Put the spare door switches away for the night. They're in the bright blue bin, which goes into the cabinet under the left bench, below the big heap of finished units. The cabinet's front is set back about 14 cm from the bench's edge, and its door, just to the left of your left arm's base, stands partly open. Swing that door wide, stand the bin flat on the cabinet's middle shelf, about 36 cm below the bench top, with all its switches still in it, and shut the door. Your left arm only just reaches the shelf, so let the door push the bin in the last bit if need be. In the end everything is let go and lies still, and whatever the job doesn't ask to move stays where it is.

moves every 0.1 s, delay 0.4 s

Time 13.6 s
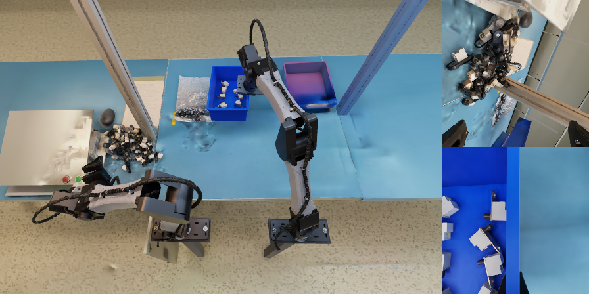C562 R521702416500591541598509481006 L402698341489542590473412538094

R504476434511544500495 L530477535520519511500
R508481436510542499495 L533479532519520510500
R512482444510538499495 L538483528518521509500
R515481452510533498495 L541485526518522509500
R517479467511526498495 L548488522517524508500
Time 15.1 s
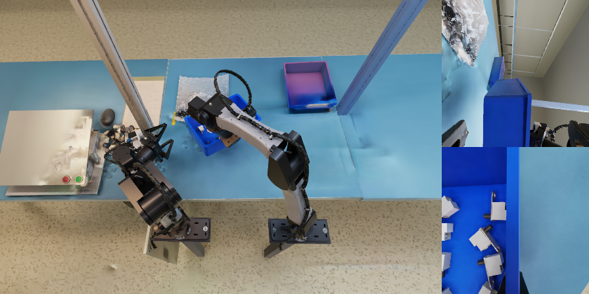C562 R511702368533590528552508415006 L452698371558505582495401510094

R503501502 L511495496505508503500
R500503501 L507495497505506503500
R499504501 L507494498506506503500
R498504501 L506494498506505503500
R498504501 L506494498506505503500
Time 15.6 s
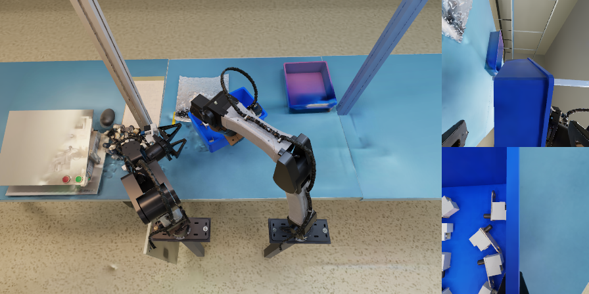C562 R516695368535587534550513415006 L463696370571504571497400508094

R498504501 L505495499505504502500
R498504501 L503496500503503502500
R498504501 L501497500
R498504501 L499497501
R498503501 L499498501
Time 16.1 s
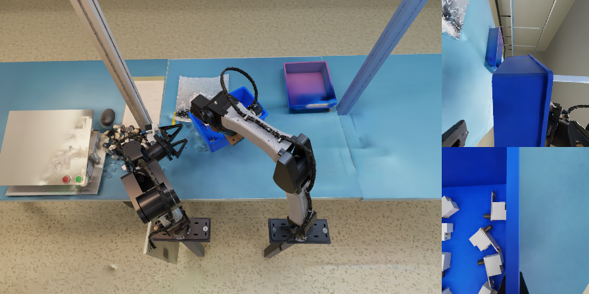C562 R516695368536587534550513415006 L465695369573503568499400505094

R498501500
hold
hold
hold
hold
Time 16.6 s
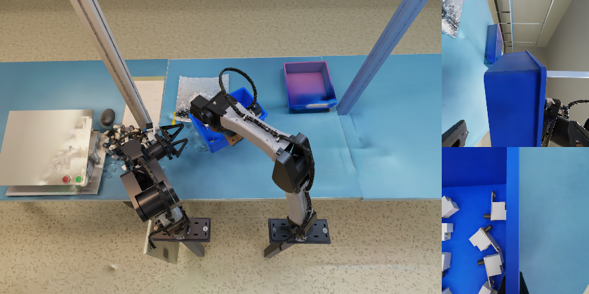C562 R516696368537587533550512414006 L465695369574503567500400504094

hold
hold
hold
L505501501501501500500
L511502502501503500500
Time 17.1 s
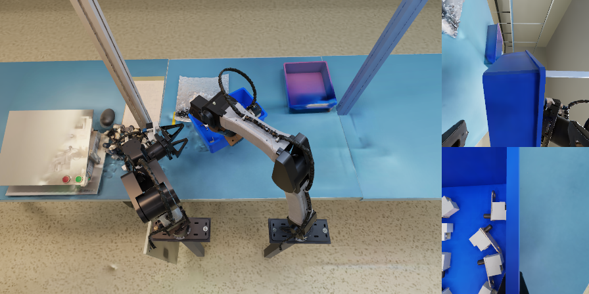C562 R516696368537587534551512415006 L465695369574503567500400504094

L525503503500506500500
L535505504499508499500
L538504504499508499500
L536504504499506499500
L525503504
L517502504499500499500
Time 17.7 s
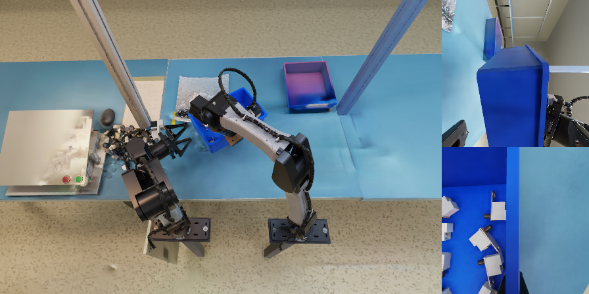C562 R516696368537587534551512415006 L471695369578503562501400502094

L506503505
L502503504
L500504503498498499460
L500504502498499499460
L500503501499499499460
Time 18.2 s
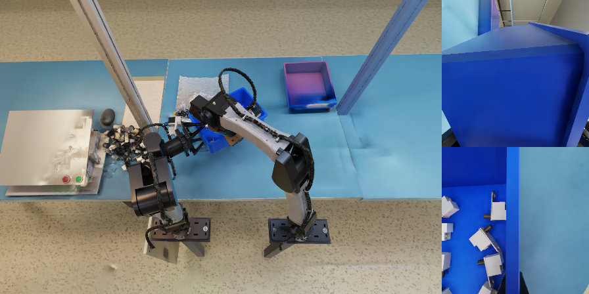C562 R516696368537587534551512415006 L484695370584502554502400502094

L501503501499500499460
L500503501499500499460
L500503500498499499460
L500503500
L500503500
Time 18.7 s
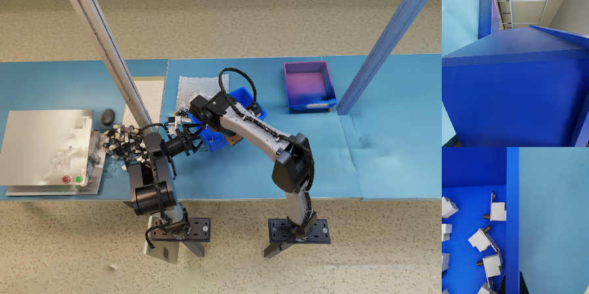C562 R515696368537587534550512414006 L483695371584502555502400502075

L500503500
L500503500
L500503500
L500503500
L500502500
L500502500
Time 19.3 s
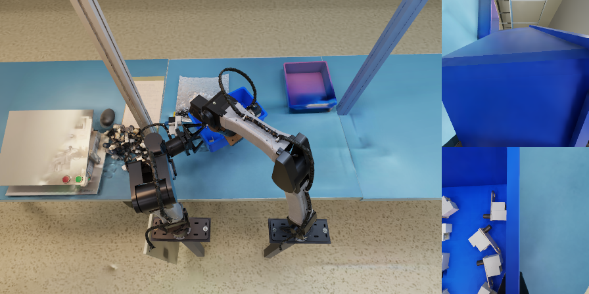C562 R516696368537587534550512414006 L484695371584502555501400502075

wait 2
R499500500500500501540
R499500500500500501540
R500500500500500500533
R503501498499500499507 L500490500507503502490
R504501497 L501488500509503503490
R504501497 L501488499509504502490
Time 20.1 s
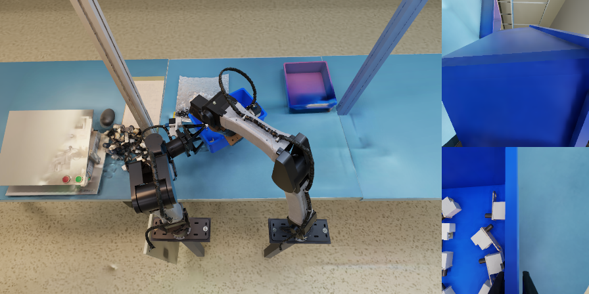C562 R515696369536587534551513415031 L484697371583503556499400507075

R503501497 L501488499508503502490
R503501497 L500490499507503502490
R503501497 L500493500504502501490
R503501497 L500496500503501501490
R503492498501500501500 L500498500
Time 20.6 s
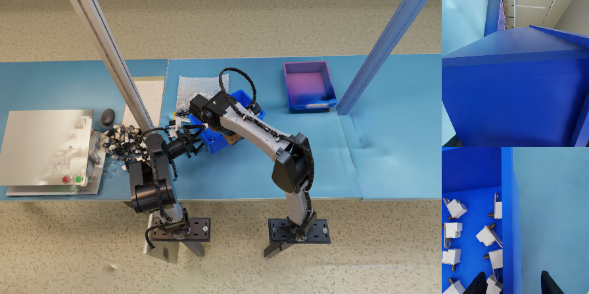C562 R514696369535587535550514415051 L483698371582504557499400508075

R502483499503500503500
R501464499508500508500
R500449499512500512500
R504444493514500515500
R509447486514500514500
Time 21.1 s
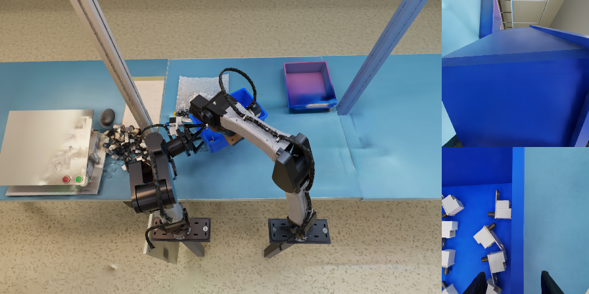C562 R515696369535587535551513415051 L484696371584503554501400504075

R525459471511500511500 L497495500500497500490
R536471461508500509500 L495491499500496500490
R545485465506500505500 L490480496499491499490
R545491475505501504500 L484474495497486499490
R549499498499501499500 L477467492494479498490
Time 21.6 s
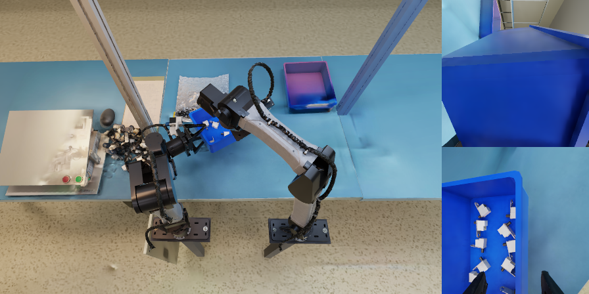C562 R518677365521586547547534418051 L484696371584503554501400503075

R553504517494501495500 L473466489491475496490
R550506526489494492500 L471469487488472495490
R542507525486485491500 L470472487486471493490
R531504520487474492500 L469473483485469492490
R525502517488467492500 L468474478485467492490
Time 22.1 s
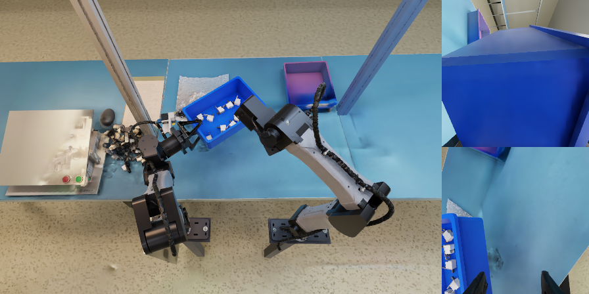C562 R540670352517584551541541419051 L480680366577498564505400492075

R520499516490462493500 L469476470485464491490
R520496515493460494500 L469478464486462490490
R519492515496459494500 L471483460487461490490
R519489515499458494500 L470490460487460489490
R517486515502458494500 L471496462488459489490
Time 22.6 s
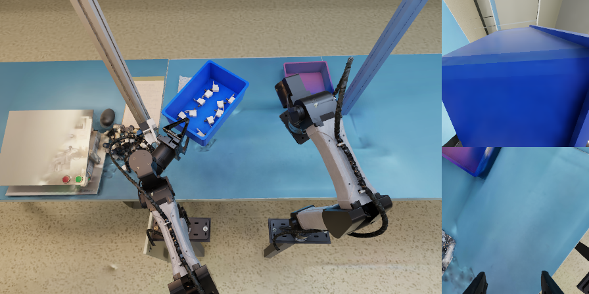C562 R559672357521590538555521419051 L472659354550495586507401491075

R517486516504458493500 L470498464490459490490
R515485516506459492500 L468501469492459490490
R514484516507459492500 L466502472493461491490
R511483516509463492500 L462504478495461492490
R509483516510467492500 L458504481496460494490
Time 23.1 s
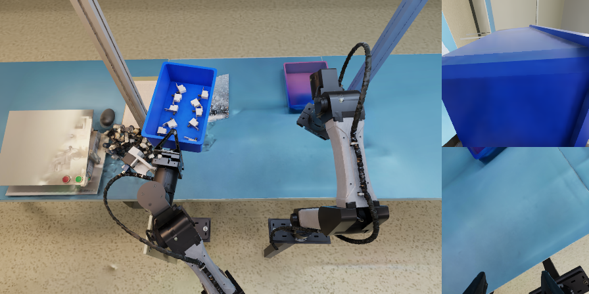C562 R570672358512593535584509447051 L466645334505495600506400495075

R505485516509474494500 L451505486498460495490
R504486516509479495500 L447505488499461497490
R503488517509486497500 L439505493500466499490
R502490516508491498500 L431506498501469499490
R501490516507494499500 L417508499501474501490
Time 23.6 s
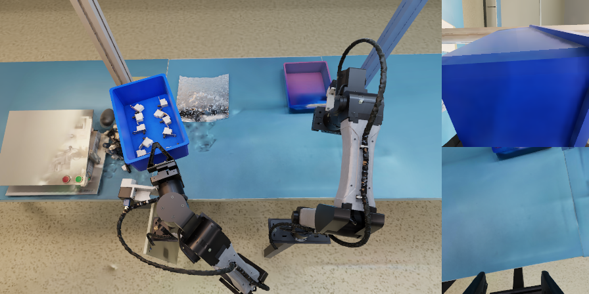C562 R576670359504592539599502486051 L454644323451501587500400501075

R502491515507496499500 L407505497502477503490
R502491515507497499500 L404504491502484505490
R502491515507498500500 L405502482503486508490
R502492514506499500500 L413500474502492512490
R502494511504499500500 L424501477500501514490
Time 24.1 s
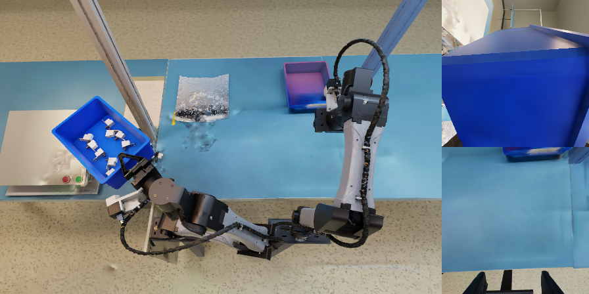C562 R576669359501591540600500496051 L431652319421508561492400503075

R501498507 L431504472500505515490
R501502504 L434507462498503516490
R501503501 L442511459497504516490
R501502500 L451512460496506516490
L464509466495507516490
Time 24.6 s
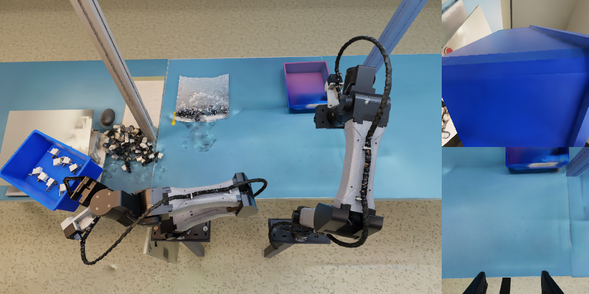C562 R576666363500589547600500498051 L391666305410514542483401497075

L473504473494507517490
L484498485494507515490
L491495492495507513490
L497491498496506510490
L499491499497504508490
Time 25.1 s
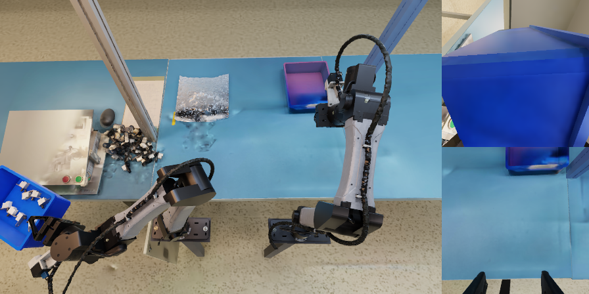C562 R576666363500589546600500499051 L371680286409512540484401493075

L500492500498503505490
L500495499499502503490
L499497498
L498498497
L498498498
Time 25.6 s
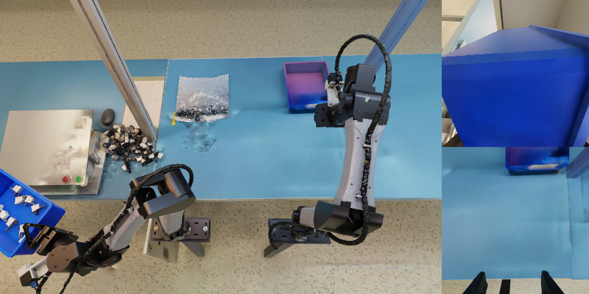C562 R576666363500589546600500499051 L367680283411505545494400498075

L498498498
L499497499
L499497499
hold
hold
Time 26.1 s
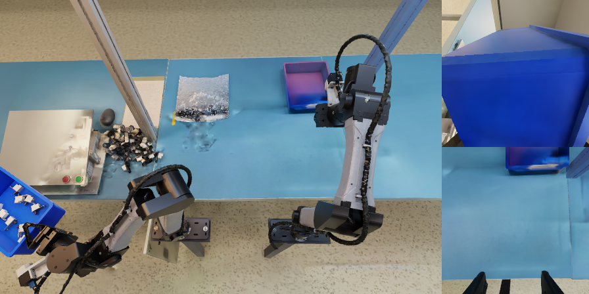C562 R576666363500589546600500499051 L367680283411504546495400499075

hold
hold
hold
hold
hold
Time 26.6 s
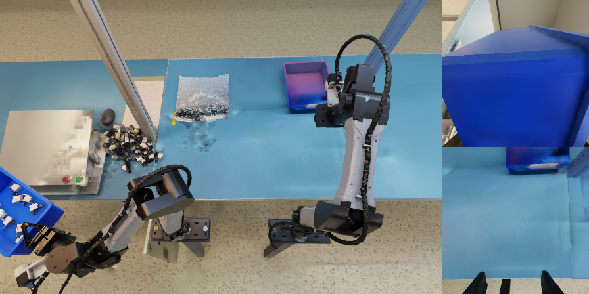C562 R576666363500589546600501499051 L367679283411503546496400499075

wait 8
L497506496
L494510492
L486522481500501500490
L481528473499502503490
L476539467497504505490
L476545466496506506490
L478551469495509508490
L481555472494510509490
L487562478494512510490
